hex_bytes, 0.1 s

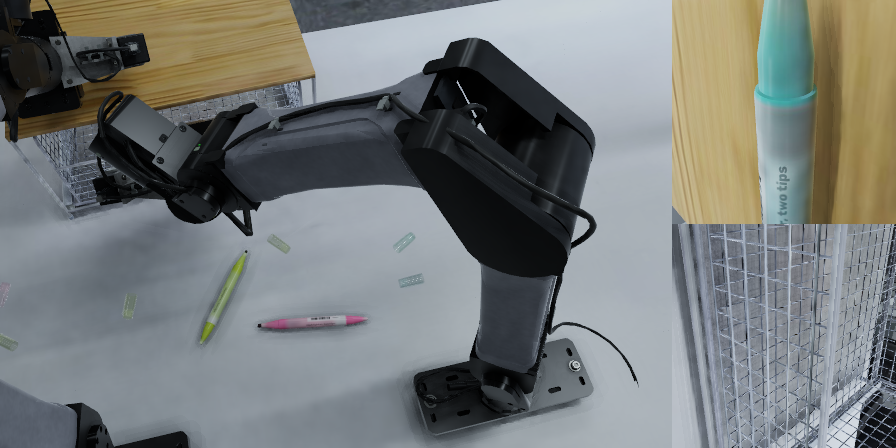R -163 579 428, -18 67 72, -19 -74 64, 39. L -331 503 507, -19 68 71, 16 74 -66, 12. Camera 703, 0 87 50, 100 0 0

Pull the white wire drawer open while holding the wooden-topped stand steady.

7FA7FE7FD80080080091D800800800800800800FFB
